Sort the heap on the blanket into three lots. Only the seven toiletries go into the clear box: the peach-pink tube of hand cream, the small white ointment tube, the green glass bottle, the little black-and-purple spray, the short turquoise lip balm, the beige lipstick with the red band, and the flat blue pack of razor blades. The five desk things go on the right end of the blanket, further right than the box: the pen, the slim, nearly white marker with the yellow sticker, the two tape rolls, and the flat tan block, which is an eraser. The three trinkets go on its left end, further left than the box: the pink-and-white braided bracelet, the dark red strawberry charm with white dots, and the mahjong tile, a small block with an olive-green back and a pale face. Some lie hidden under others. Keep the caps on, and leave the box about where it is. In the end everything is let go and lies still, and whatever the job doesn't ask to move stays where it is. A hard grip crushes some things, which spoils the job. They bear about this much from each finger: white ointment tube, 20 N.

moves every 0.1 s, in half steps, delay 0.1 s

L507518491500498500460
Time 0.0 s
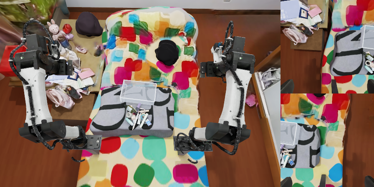C563 R584667366499588548600501502094 L407664368498587548600502502094

L515536485500496500460
L547576482494488501460
L573594488494478501477
L602632495488466501486
L611660504482452500500
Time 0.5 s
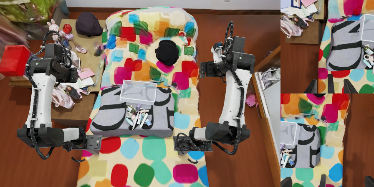C563 R584667366499588548600501502094 L417680364498592539600502501034

L615674508482442500500
L617676512486434499500
L625672509487432493500
L635666504487432489500
L643648510488432483500
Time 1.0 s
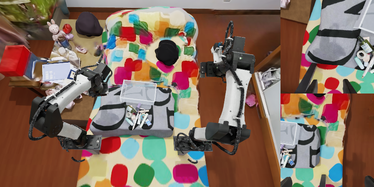C563 R584667366499588548600501502094 L444718360489598518597507522033

L654634511488434479500
L659614506486436477500
L667594506486438475500
L659570502486444473500
L642560492482448477500
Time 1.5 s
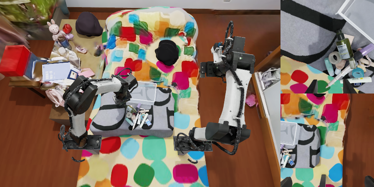C563 R584667366499588548600501502094 L470744360491599505587505550033

L591542486481458484500
L551530486483468491500
L517514484486478497500
L507504489488486499500
L504502500496492502500
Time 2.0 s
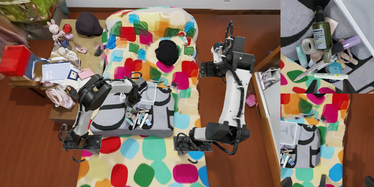C563 R584667366499588548600501502094 L487753360501600499574500567033

L503506506503498508500
L500506504501500508500
L500506502501500508500
L498504500499500506500
L496502498499500506500
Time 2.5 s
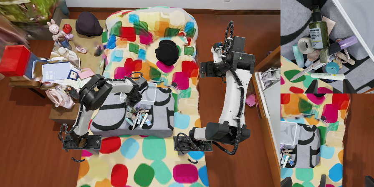C563 R584667366499588548600501502094 L489754361502600499573499569033

L496502498499500506500
L496504496499500508500
L494502497499500508500
L491502493497500506500
L489502491497498506500
L489500491496498504500
L492500495
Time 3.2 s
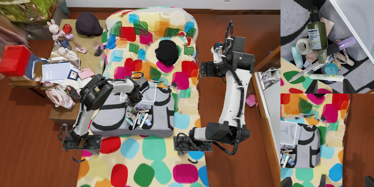C563 R584667366499588548600501502094 L489754361500600500572500569033

L496500496
hold
hold
hold
hold
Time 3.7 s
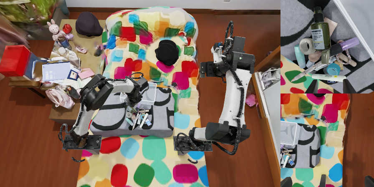C563 R584667366499588548600501502094 L488754360499600499572502569032

L502512502
L502526502
L502550500
L504568500504500496500
L506574497505500494500
L503572494504500496500
L505560494
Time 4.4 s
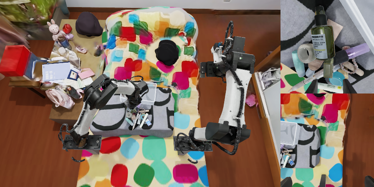C563 R584667366499588548600501502094 L487763359497600497572504569032

L505548494
L504530498
L506518501
L508510503
L504510502
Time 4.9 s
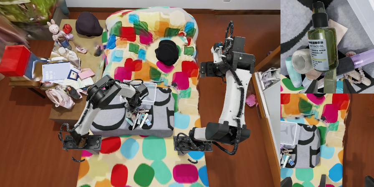C563 R584667366499588548600501502094 L487769358498600498572503569032

L504508500
L504508500
L504508500
L502508498
L500508496
L498506498
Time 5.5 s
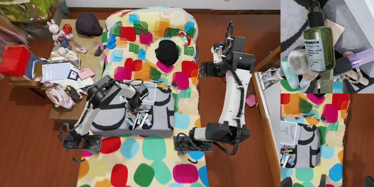C563 R584667366499588548600501502094 L488770359499600499572501569032

hold
hold
hold
hold
L498500498498500502468
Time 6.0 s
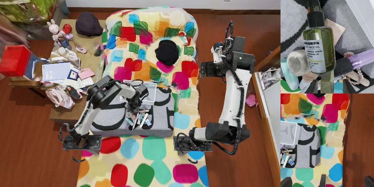C563 R584667366499588548600501502094 L488770358499600499572501569032

L498500498498500502468
L498500498498500502487
L498498498498500500488
L500496500498500500488
L504466504502500498490
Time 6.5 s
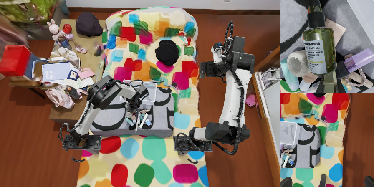C563 R584667366499588548600501502094 L488771358499600499572501569013

L511436509504500496490
L505404506
L500374504504500498490
L472380500514500501490
L437404491521500508490
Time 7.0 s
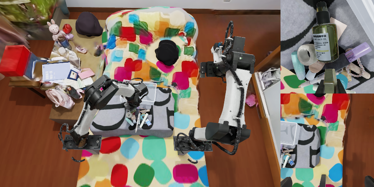C563 R584667366499588548600501502094 L487762358498600499572502569013

L382458482534498519490
L348500481544496526490
L338546488547496530490
L356572503549498528490
L412578528545498514490
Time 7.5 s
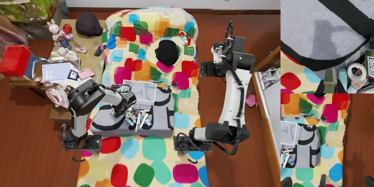C563 R584667366499588548600501502094 L459762346479597511572507569013

L457578542539498505490
L498562548530500497490
L516544547524502494490
L517522535518504494490
L512510523512504497490
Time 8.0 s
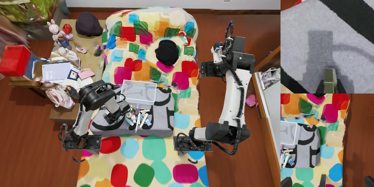C563 R584667366499588548600501502094 L448777346471593522571505571013

L512500521510504499490
L510496519508504499490
L508496519508502499490
L508496519508502499490
L508496519508504499490
L508496519508504499490
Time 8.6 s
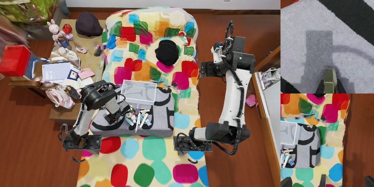C563 R584667366499588548600501502094 L448778347472593524571504571013

L508496517506502499490
L507496513
L505498508
L502498502
hold
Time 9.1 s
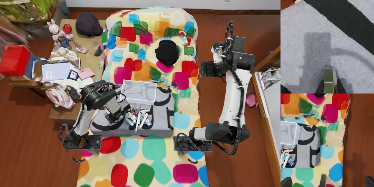C563 R584667366499588548600501502094 L450778349472592527571501570013

hold
R500500500500500500460 L498500498500500500516
R500500500500500500460 L500500498500500500516
R500500500500500500460 L500500498500500500514
R500500500500500500475
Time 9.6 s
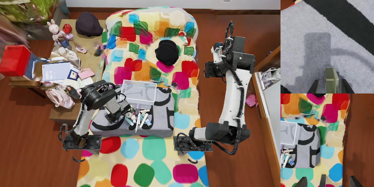C563 R584667366499588548600501502055 L450778349472592527572501570028

R500500500500500500485
hold
hold
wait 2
R491520491 L498476502500500496500
R484538481502502500500 L496454504
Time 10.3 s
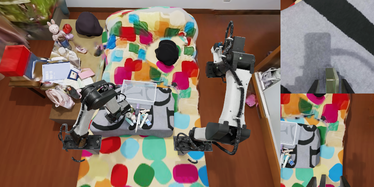C563 R584667366499588548600501502030 L450778349472592527572501570028

R453582472500510500500 L455412486480498482500
R423604471502516500500 L413378467459494469500
R397634471502526498500 L385366476448498456500
R394654477504538498500 L392376487445508449500
R392674483502546498500 L433434464444520459500
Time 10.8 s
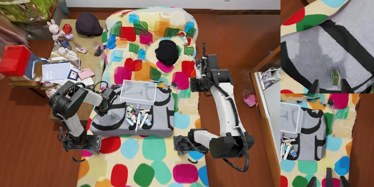C563 R568692356498592538600501504030 L435757354486597518563495578028

R393686489502554498500 L471478442447526466500
R389680494506558499500 L508502453466532481500
R381674494510560501500 L516504481483526489500
R365650500517558509500 L514498503495516492500
R352630507519558514500 L515494509499510492500
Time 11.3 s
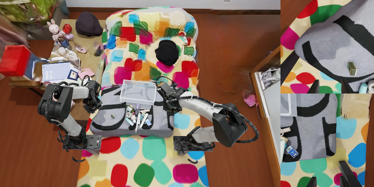C563 R546730346511596526599492491030 L426753350496600499569503572028

R345616495512556519500 L513494507499506492500
R338604482504554520500 L513494507499504492500
R351580475499550516500 L513494507499502492500
R374566461493546509500 L513494507499502492500
R427546466492540503500 L512494505499502494500
